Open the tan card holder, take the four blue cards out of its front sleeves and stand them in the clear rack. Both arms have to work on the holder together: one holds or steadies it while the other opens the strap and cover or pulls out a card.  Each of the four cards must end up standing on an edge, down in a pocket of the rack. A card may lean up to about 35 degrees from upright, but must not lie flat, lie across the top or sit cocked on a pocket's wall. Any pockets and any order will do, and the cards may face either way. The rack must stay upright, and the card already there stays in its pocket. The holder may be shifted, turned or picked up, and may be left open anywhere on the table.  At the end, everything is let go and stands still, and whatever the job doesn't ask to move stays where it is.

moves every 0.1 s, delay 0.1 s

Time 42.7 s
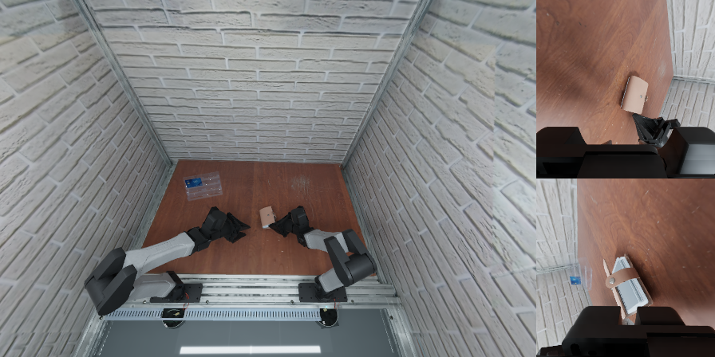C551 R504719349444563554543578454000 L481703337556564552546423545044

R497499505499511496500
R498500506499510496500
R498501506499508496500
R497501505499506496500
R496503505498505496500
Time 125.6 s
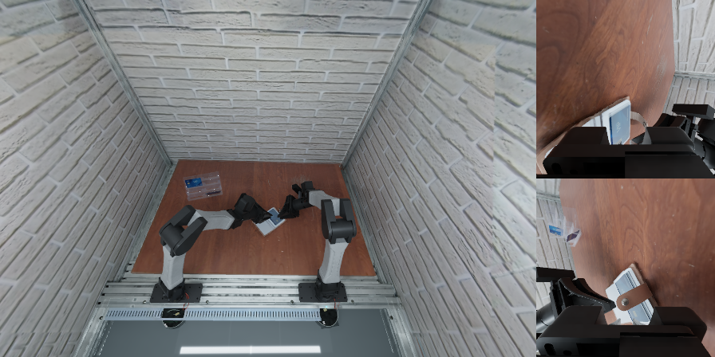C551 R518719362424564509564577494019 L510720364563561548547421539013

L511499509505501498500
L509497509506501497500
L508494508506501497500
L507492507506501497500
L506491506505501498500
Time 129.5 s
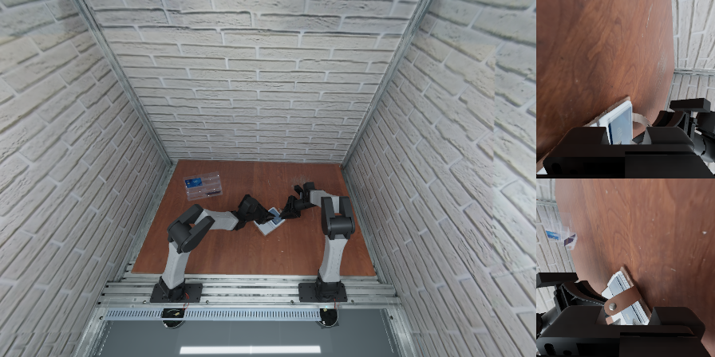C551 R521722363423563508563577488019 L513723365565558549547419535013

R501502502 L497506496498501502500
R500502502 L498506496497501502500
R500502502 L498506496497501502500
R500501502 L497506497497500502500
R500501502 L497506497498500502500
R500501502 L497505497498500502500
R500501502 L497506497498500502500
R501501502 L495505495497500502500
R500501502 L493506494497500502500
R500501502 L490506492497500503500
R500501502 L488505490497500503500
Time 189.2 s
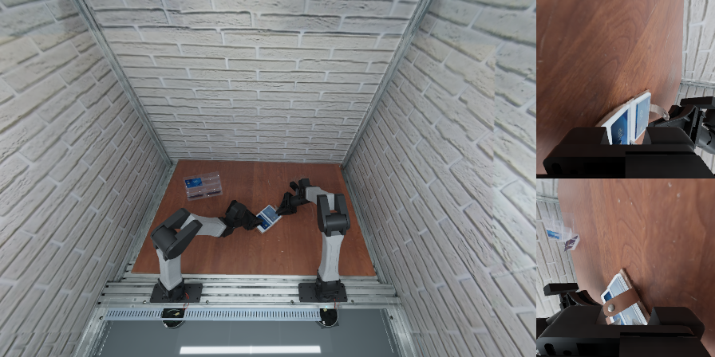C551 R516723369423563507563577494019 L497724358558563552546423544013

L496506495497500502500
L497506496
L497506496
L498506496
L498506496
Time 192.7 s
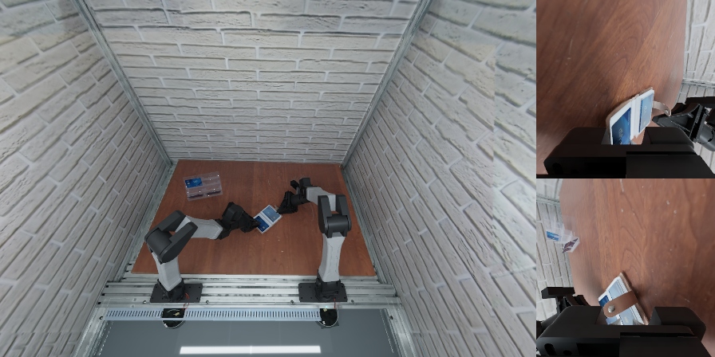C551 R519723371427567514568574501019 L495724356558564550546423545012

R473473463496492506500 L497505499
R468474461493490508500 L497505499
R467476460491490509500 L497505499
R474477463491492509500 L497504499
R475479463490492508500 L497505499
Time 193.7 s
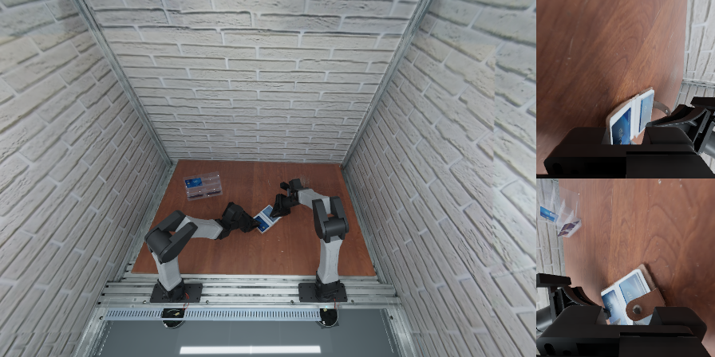C551 R508723364427568507569572512019 L495724356558564550546423545012

R482486468487495507500 L497505499
R482488467486495507500 L498505499
R481490467486494507500 L498505499
R483490469486495507500 L497505499
R485490470486496507500 L497505499
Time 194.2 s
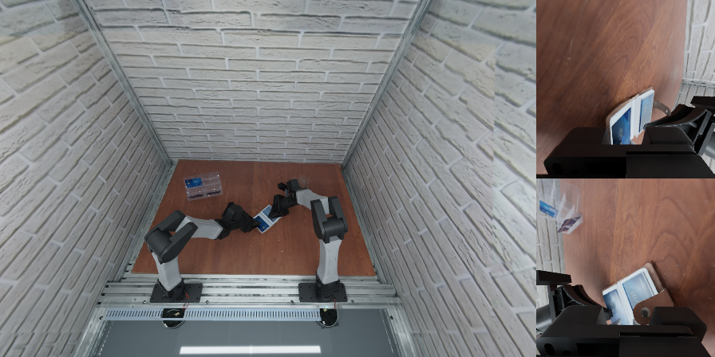C551 R506723363427569505569572513019 L495724356558564550546423545012

R487488472486496507500 L498505499
R488486473487497507500 L497505499
R488486473487497507500 L497505499
R488486473487497507500 L497504499
R488486474487497507500 L498505499
R491486476487498507500 L498505499
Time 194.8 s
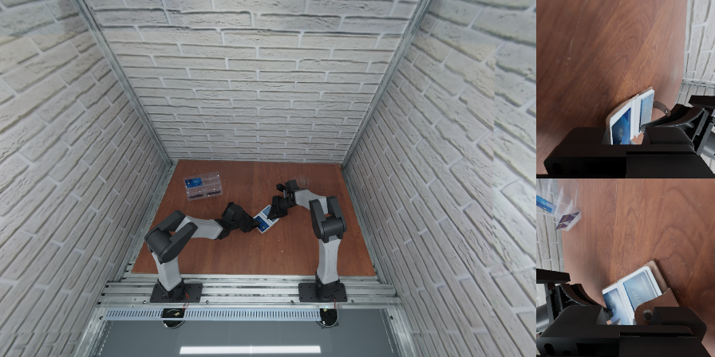C551 R504723361427568502568572513019 L495724356558564550546423545012

R494487480489499506500 L497505499
R497489485492499505500 L497505499
R498492490495499504500 L498505499
R499494494497500502500 L498504499
R500496498 L498505499
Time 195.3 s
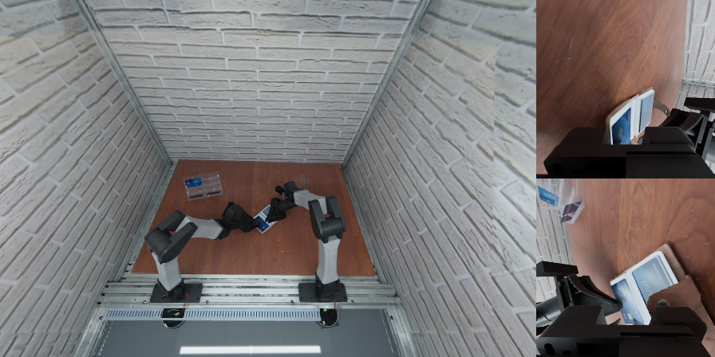C551 R503721356424565495564576507019 L495724356558564550546423545012

R501498500 L498504499
L497505499
R501499501 L497505499
R501498502 L497505499
R501498503 L498505499
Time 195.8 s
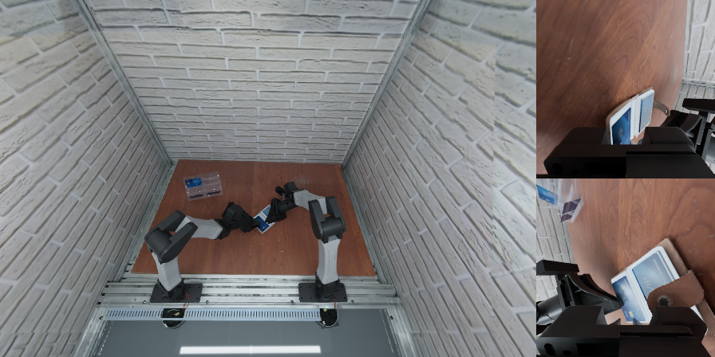C551 R503721355423564494564577505019 L495724356558564550546423545012

R500498503 L498505499
R500499503 L497505499
R500500503 L497505499
R501501502 L498505499
R501501502 L498505499
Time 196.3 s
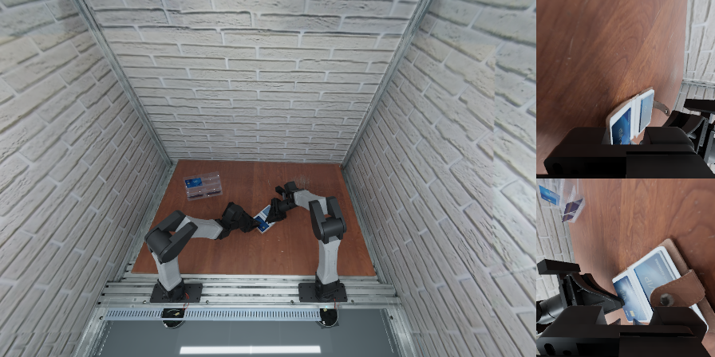C551 R503720355423564494564577506019 L495724356558564550546423545012

R498505501500499500500 L497505499
R496509501499498499500 L497505499
R495512501 L498505499
R494514500498498499500 L497505499
R494517501497498499500 L498504499
R494520501497498499500 L497505499
R495520502497498499500 L497505499
R494518504498498499500 L498505499
R494514505 L497505499
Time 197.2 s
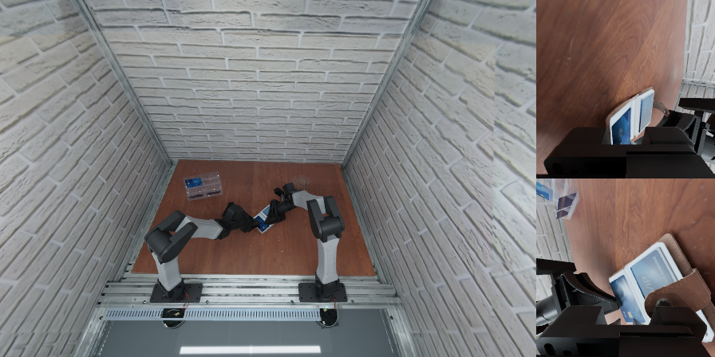C551 R502723353424564491564576504019 L495724356558564550546423545012

R495512506 L497505499
R496511506 L498505499
R496511506 L498505499
R496511506 L499500499
R496511506 L499495500502500501500
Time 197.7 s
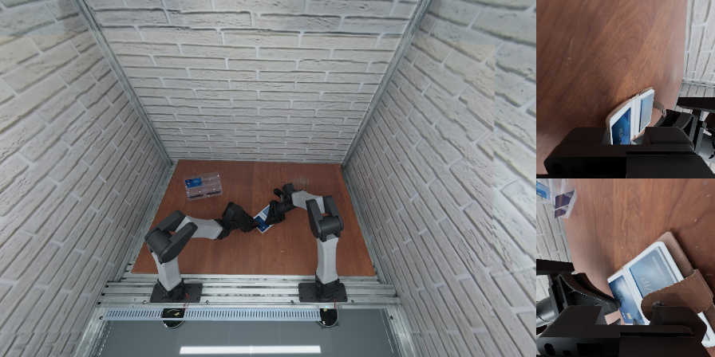C551 R501723354424564491564576504019 L495724356558564550546423545012

R497509505 L499495500
R498506503 L500492501
R499503502 L502489502503500500500
R500503501 L503487503504500499500
R500503501 L504484505505500498500
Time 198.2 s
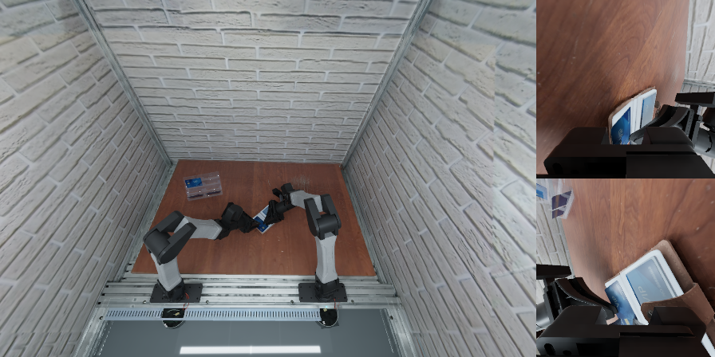C551 R500725355424564490564577504019 L494724355557565550546424546012

R501503501 L505482506506500497500
R501503501 L506479506507500497500
R502503501 L506479507507500497500
R502502501 L507479507507500497500
R502503500 L507480508507500496500
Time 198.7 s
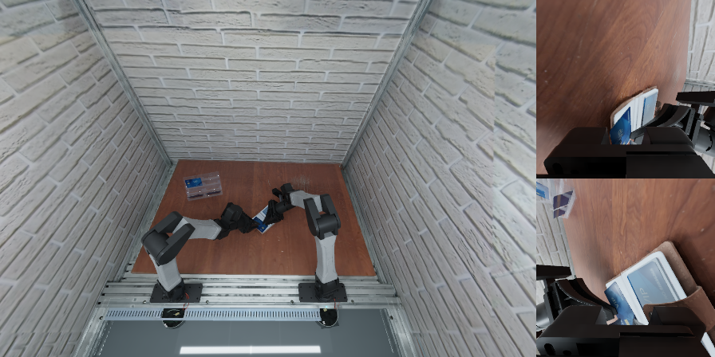C551 R500725355423564490563577505019 L493723354557566549547425547012

R502503500 L507480509507500496500
R502503500 L507480509508500496500
R502502500 L508479509508500496500
R502502500 L508480508507500496500
R502502499 L507481510507500496500
R502502499 L507481511507500496500
R501501499 L507481511507500495500
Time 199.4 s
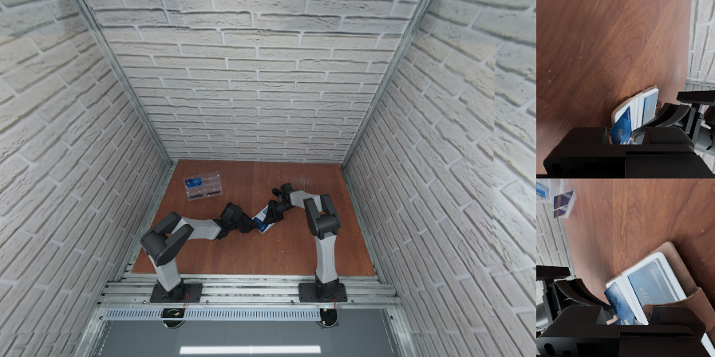C551 R500725355423564490563577505019 L493723354556567549548425546013

R501501499 L508482510506500495500
R501501498 L508483509506500495500
R501501499 L508483509505500495500
R501501498 L508485509505500495500
L507486508505500496500
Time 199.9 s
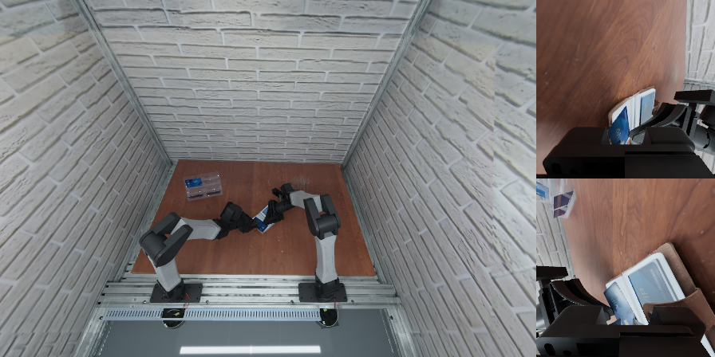C551 R500725355424564490564577506019 L493722354557565550547424545013

R501501498 L507488507504500496500
L505491505502500497500
L503494504
L503496502
L502498500
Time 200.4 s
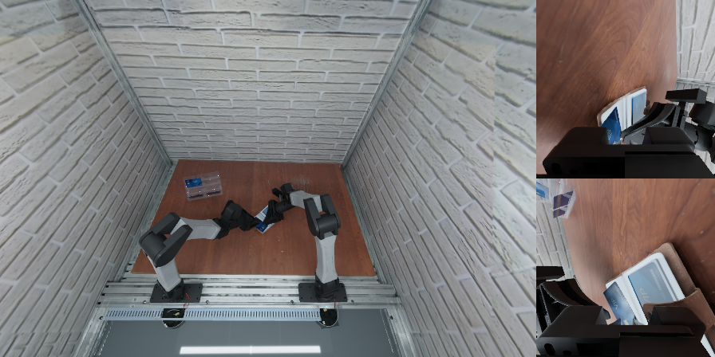C551 R500725355424564490564577506019 L494719356559561553545421542013

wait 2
L500502499
L500502499
L500501498
L500502498
L500502499
hold
L499502499
L494500495500499501511
L488498491500499501511
L484498488500498501505
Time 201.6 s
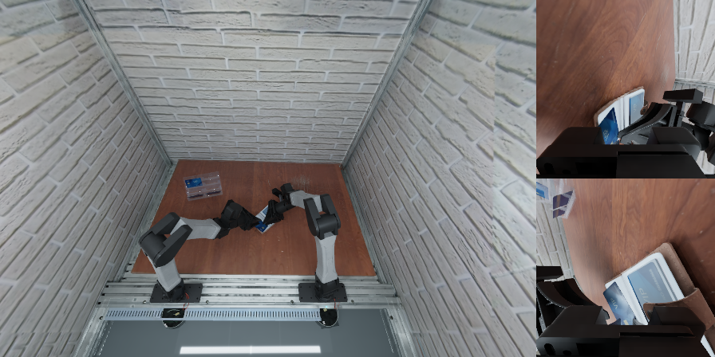C551 R500725355424564490564577505019 L495717357559560554544420541026

L481504484
L482513484496499503500
L482518485495499504500
L484521488495499504500
L485522489495499504500
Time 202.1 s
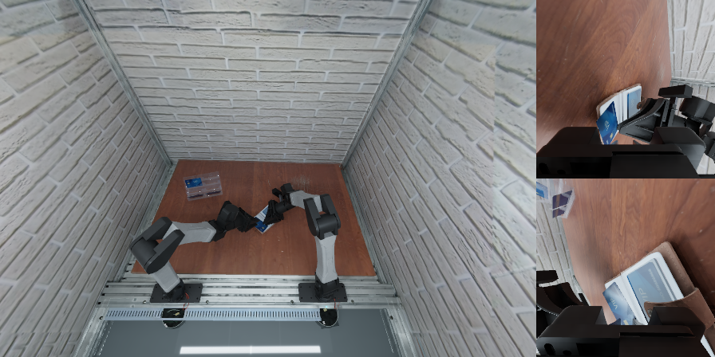C551 R500725355424564490564577505019 L492715353559560554544420541023

L487524491494499505500
L489524492494499505500
L490524493494499505500
L489527493494499505500
L490530493493499506500
L489533493493499506500
L490531493493499506500
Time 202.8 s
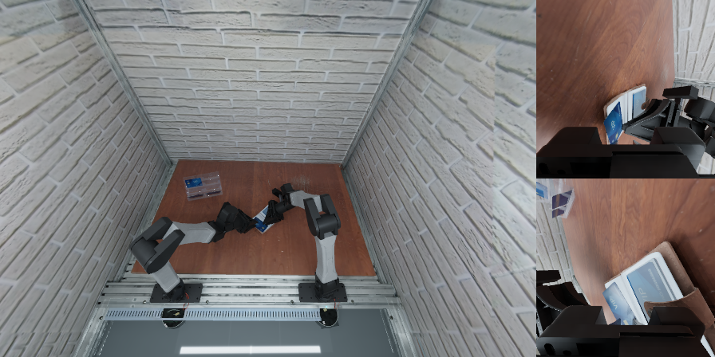C551 R500725355424564490564577505019 L491718352558562553545421542023

L490526493494499505500
L491522494495499504500
L491522494495499504500
L491522494495499504500
L491522494495499504500
L491519494496499504500
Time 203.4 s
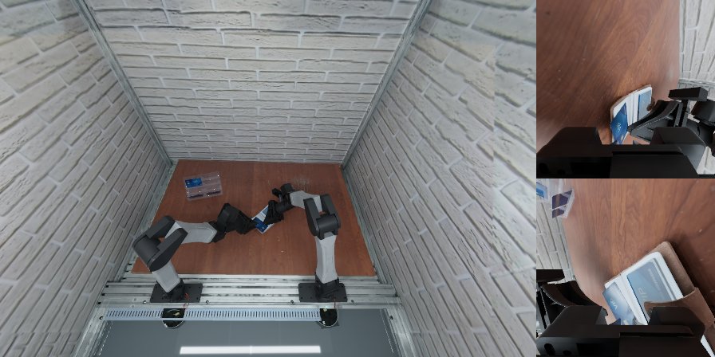C551 R500726355424564490564577505019 L490721352557564552546423544023

L493513495497499503500
L496507497
L498503499
L499502499
L499502500
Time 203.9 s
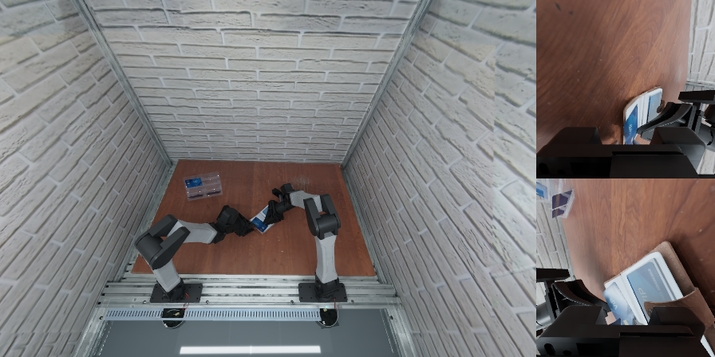C551 R500726355424564490564577505019 L489724351555567550547425547023

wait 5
R497500498499499500500
R495500495
R493500494499497500500
R490500492499497500500
R488500490499496500500
R487500488499495500500
R487500489499495500500
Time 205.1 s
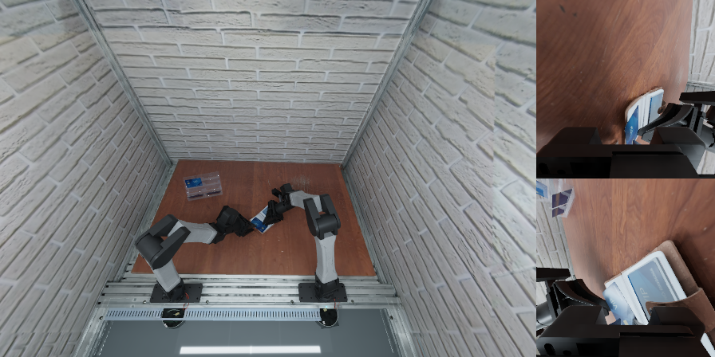C551 R499725354424564489564577505019 L488725351555567550548426547023

R487501489500495499500
R487501488500495499500
R488501490501495499500
R490502492501496498500
R492503494501497498500
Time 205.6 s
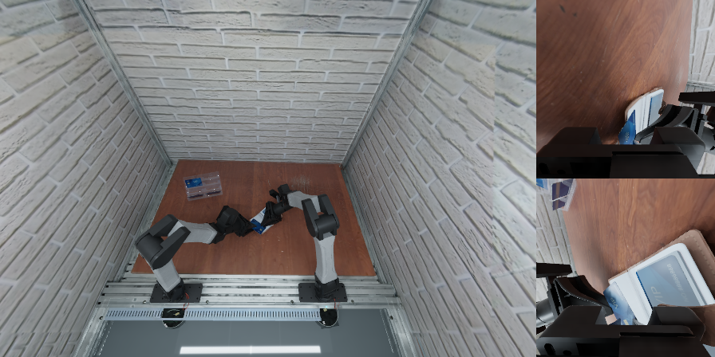C551 R497724351423563486563578506019 L488725351555567550548426547023

R494503496501497498500
R495503497501498498500
R495503497501498498500
R495503497501498498500
R495503497501498498500
R495503497501498498500
R495503497501498498500
R495503497501498498500
R496503497501498498500
R495503497501498498500
R495503497501498498500
R495503497501498498500 L500499500500500500495
R496503497501498498500 L500499500500500500495
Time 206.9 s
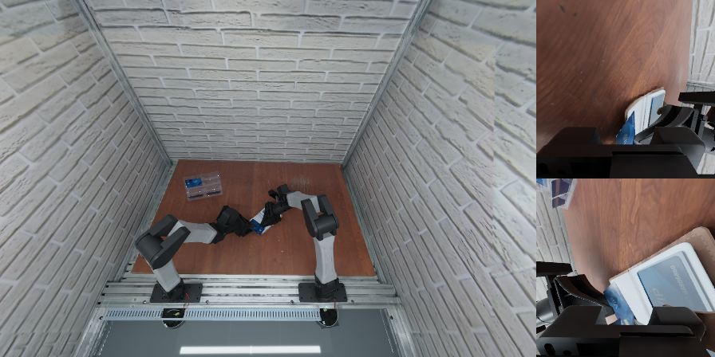C551 R497724351423563485563578506019 L488725351555567550548426547022

R496503497501498498500 L500499500500500500492
R495503497501498498500 L502496501501501498494
R495503497501498498500 L502497501501501498493
R496503497501498498500 L502496501501501498495
R495503497501498498500 L502496501501501499495
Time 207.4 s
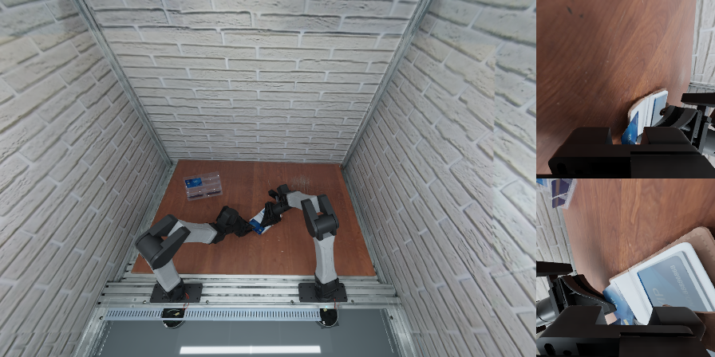C551 R497724351424563485563578506019 L488725350554568550548427548008

R495503497501498498500 L502497501501501499495
R495503497502498498500 L501498500501501499495
R496503497501498498500 L501498500501501499495
R495503497501498498500 L501498500501501499495
R495503497501498498500 L501499500500501500506
R495503497501498498500
R495503497501498498500
R495503497501498498500
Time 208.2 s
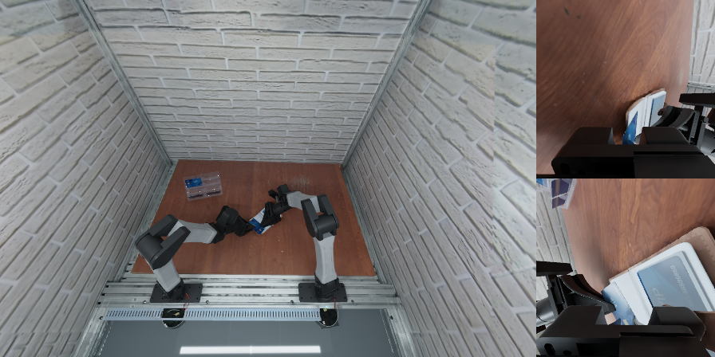C551 R497724351424563485563578506019 L488725351554567551547426548007

R495503497502498498500
R495503497502498498500
R497500497502498499500 L501497500501501499500
R498496497503498499500 L502495500
R501491497504499499500 L502492500
R503487497505500499500 L501490500503500499500
R507481500506502500500 L499486500504500498500
R510476502507503501500 L496483499504499498506
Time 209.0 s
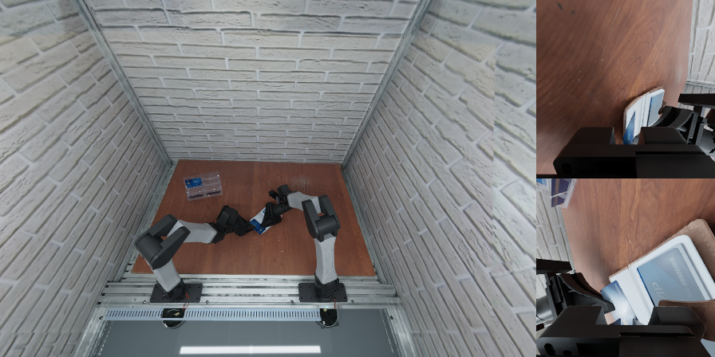C551 R498724350425564487564577507019 L489723351557565550546424546004

R516473507507505502500 L492480496505498498500
R520469513508507504500 L489480493505498499506
R524465523509510505500 L484479489505497498500
R525462529510511507500 L482478487506497498500
R525464533510511507500 L484486490504497499500
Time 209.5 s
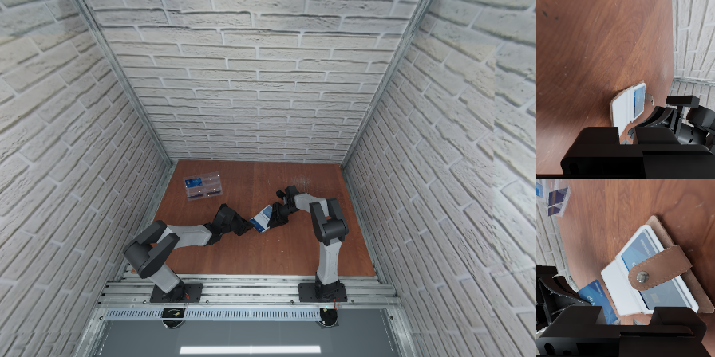C551 R508722352427568497568573502019 L487714348561559554542419540000

R524468532509510507500 L488494495502497500500
R515471524508507507500 L491502499500497501500
R511473522507505506500 L491505499499497502500
R509474521507504506500 L491505499499497502500
R509474521507504506500 L491505499499497502500
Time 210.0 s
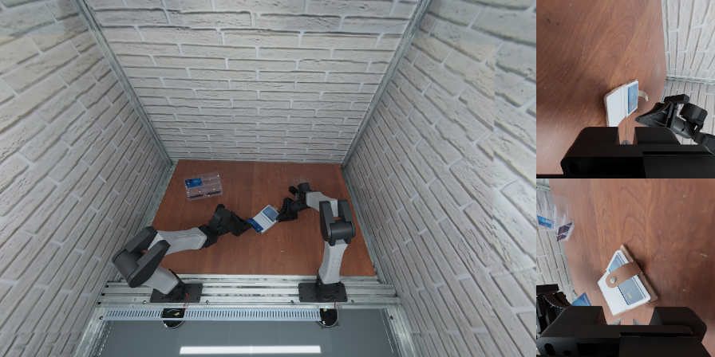C551 R517721358427568506568573495019 L486711347561556555541417539000

R506474520507503506500 L492504499499497502500
R504476520507503506500 L495502500
R502477519507502506500 L497500501
R502478519506502506500 L497502500
R503479520506502506500 L498503499
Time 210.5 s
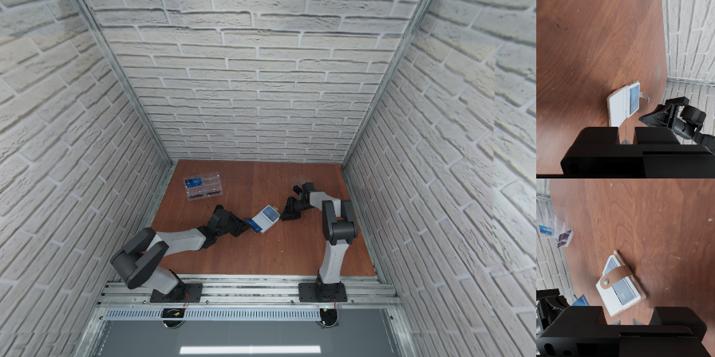C551 R521721360428568510568573492019 L485711347560557556541418539000

R502480520506502506500 L499503499
R502482520505502506500 L499502499
R501482520505502506500 L500501499
R499482519506501506500
R497480518506500506500
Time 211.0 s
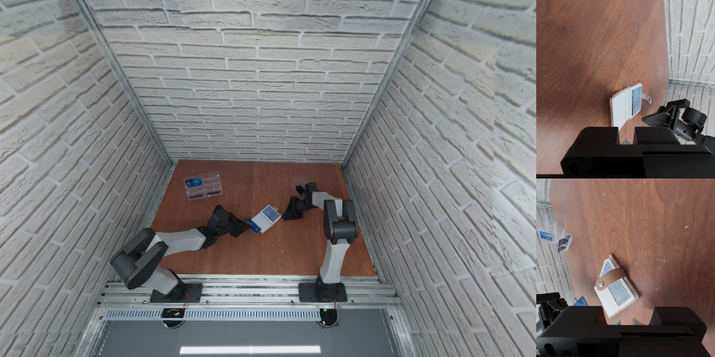C551 R524722362428568512567573489019 L484712347559558556542419540000

R495479517507500506500
R495479517507500506500
R495479517506500506500
R495480516506500506500
R496484511505499506500
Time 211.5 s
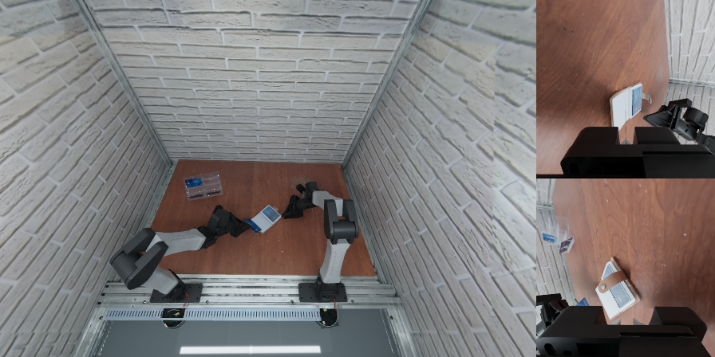C551 R524719365427567514566574492019 L484712347559558556542419540000

R496490504502499504500
R497495501
R498497501
R499498501
hold
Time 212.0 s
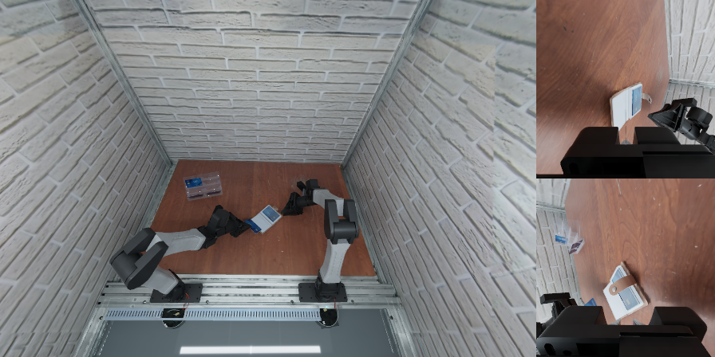C551 R523717366424564515564577493019 L484712347559558556542419540000

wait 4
R494504503500498500500 L493490507497495500500
R488508507500497500500 L485480514493490501500
R486512509499496500500 L477471522490485501500
R484517506497495500500 L474464530489482501500
R487518502496496500500 L471468530487481502500
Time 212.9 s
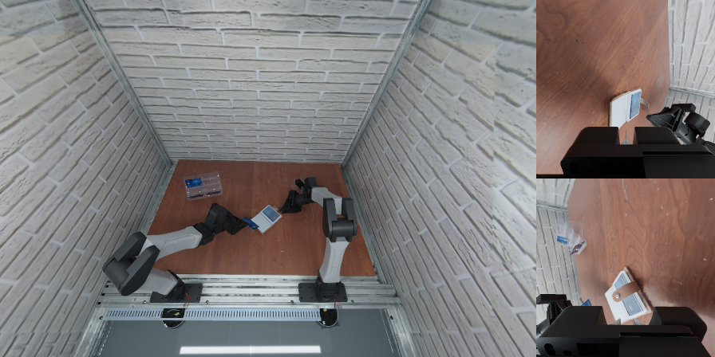C551 R520718370424563514564577497019 L479705352553561559536421550000

R491517499496497500500 L468478526485482504500
R494512497497499500500 L475492515487487504500
R495512497497499500500 L473495515486487504500
R495513498497499500500 L471494518485486504500
R496513498497499500500 L477492517489489503500
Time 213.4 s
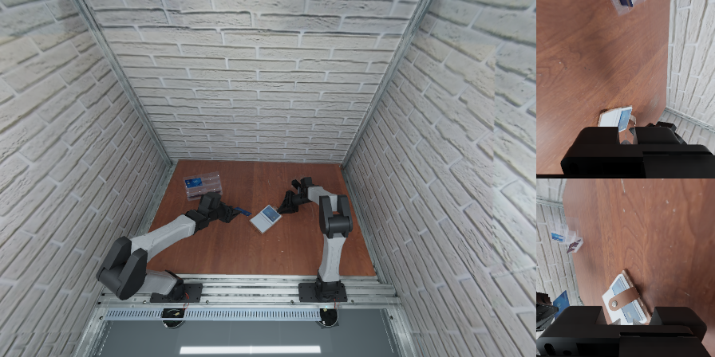C551 R518721370424564511564577496019 L469697360540571558527431567000

R496511499497499500500 L476494523490488502500
R497508499 L473504522487487503500
R497506499 L477508518487489503500
R496507497 L473506522488489503500
R495507495 L471504523489489503500
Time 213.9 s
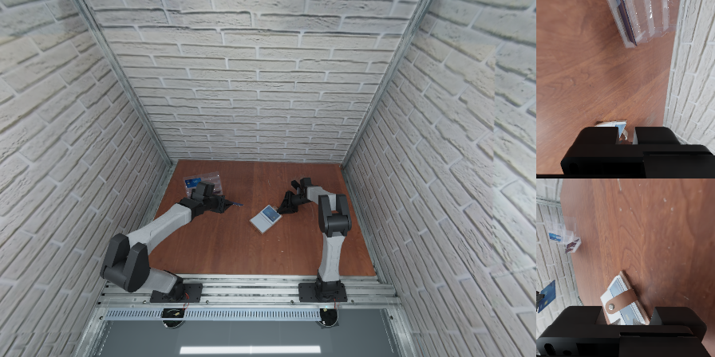C551 R518722370424564510564577495019 L460694368531577556517438577000

R495506495 L469504526489489503500
R496505495498499500500 L466503527489489502500
R497504496 L466504526489490502500
R497505495 L465504527489490501500
R497505495 L475505519491493501500
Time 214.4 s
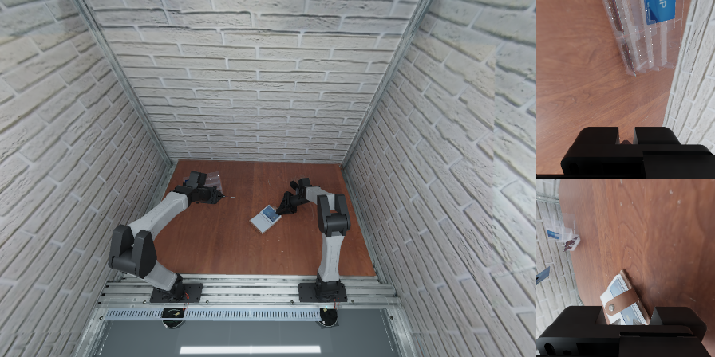C551 R517723369424564508564577496019 L447693380520583552505446584000

R497505495498499500500 L475505518491493501500
R497505494 L474506520490493501500
R497505494 L469504527489491501500
R498505494 L474505521492493500500
R498505494 L476506520490492500500
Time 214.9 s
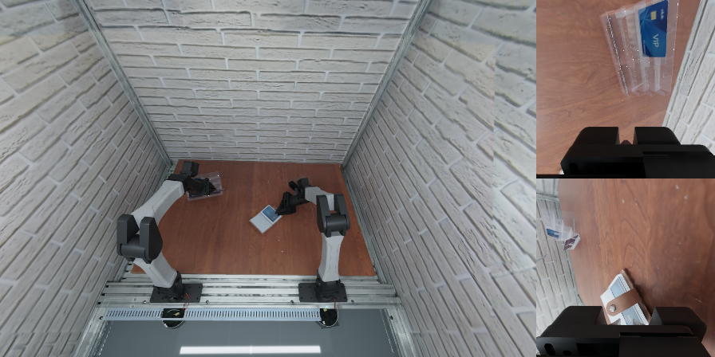C551 R515723369424564507564577496019 L435692389514587547496453588000

R497505493498499500500 L477507520488491500500
R497505493 L477506525489491500500
R498505493 L476507527488488501500
R499505494 L478509524486487502500
R500505494 L486510517489490502500
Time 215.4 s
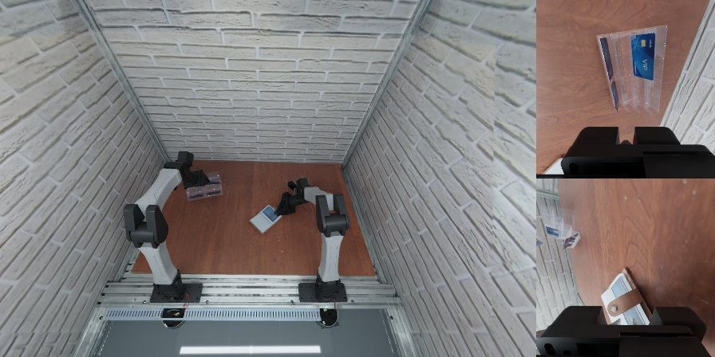C551 R515723368423564507564577497019 L428691399509591540485462591000

R500505494 L489518513490492502500
R500505494 L489524507490493501500
R500505494 L490525512491494501500
R500505495 L490525513493495501500
R501505496 L491522511495495502500
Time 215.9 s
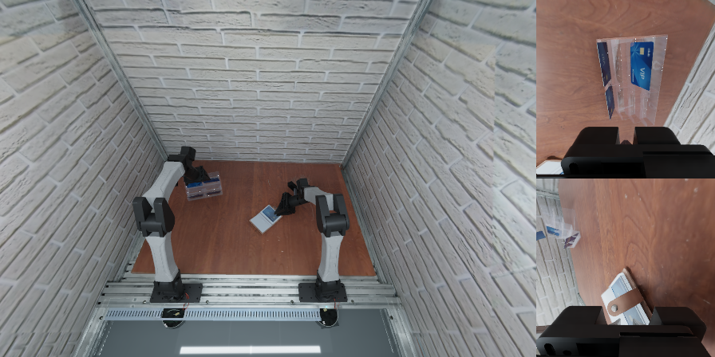C551 R514723368423563506563578497019 L426695404507594533479469593000

R501505497 L492519510496496502500
R502505497 L493517510497496502500
R502505497 L494516511497497501500
R502505498 L494517510497497501500
R502505498499500497500 L495517510497497501500
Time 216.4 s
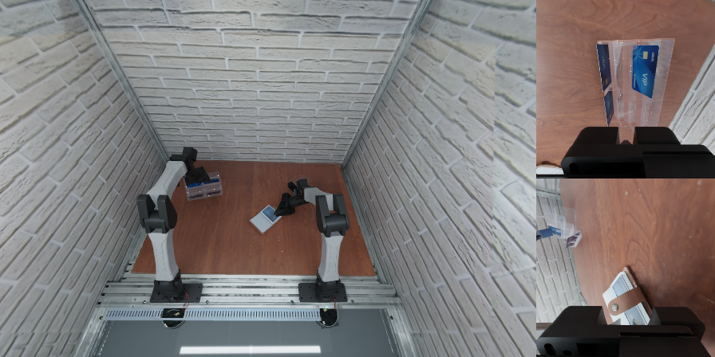C551 R514723367422562506562578496019 L426699406505595530476472593000

R503505498500500497500 L494516508498497501500
R502505498 L495513507498498502500
R502504498 L495511506
R502504498 L495511506
R502504498 L496511506
